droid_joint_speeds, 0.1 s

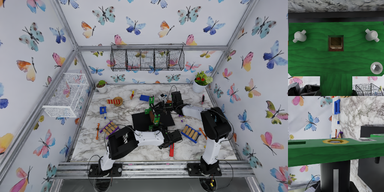R joints 21 111 65 9 -61 53, 365 -4 137, 5 96 -28, 6 -28 -96, 28. L joints -72 115 76 -39 -60 104, 262 -22 96, 86 17 -48, -19 98 0, 32. Camera -117 68 881, 63 0 -78, -1 -100 0

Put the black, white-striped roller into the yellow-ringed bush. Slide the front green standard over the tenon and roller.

[0.00, 0.00, 0.00, 0.00, 0.00, 0.00, 1.00, 0.00, 0.00, -0.01, 0.01, 0.00, 0.00, 1.00]
